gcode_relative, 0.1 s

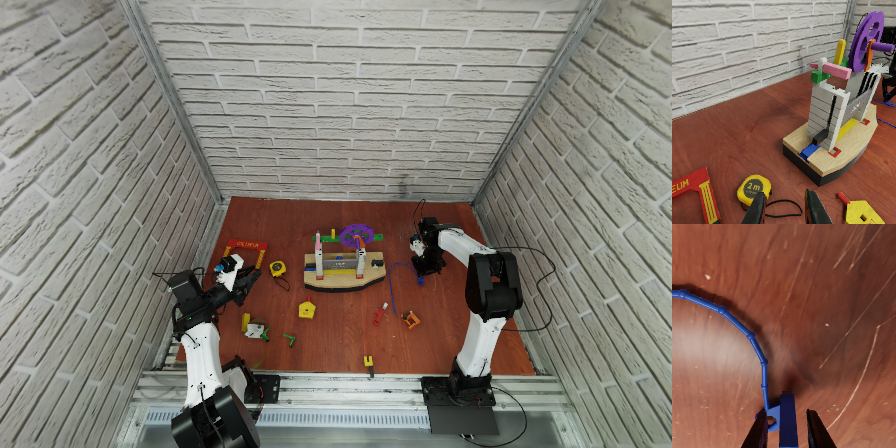R 365 -272 32, -2 -3 -100, 28 -96 2, 26. L 267 286 210, 75 -63 -22, -64 -76 0, 25. Camera -107 56 915, 62 -1 -79, 1 -100 2

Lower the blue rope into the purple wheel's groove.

T1 G91 G1 X0.4 Y-0.2 Z0.2 A0.3 B0.0 C-0.1 S26.0
T2 G91 G1 X0.0 Y0.0 Z0.0 A0.0 B0.0 C0.0 S25.3
